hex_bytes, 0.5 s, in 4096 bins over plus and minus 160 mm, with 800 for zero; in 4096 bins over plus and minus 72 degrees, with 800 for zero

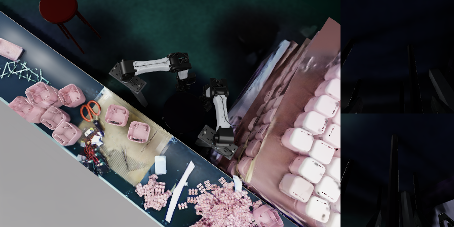R 100 1424 405, 10 95 -28, 98 -4 21, 40. L 257 1455 295, -8 99 -13, 74 -3 -67, 82. Camera 1728, 0 99 16, 100 0 0

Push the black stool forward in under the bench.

7FA80A8017FF8018039368017F8800802800803265
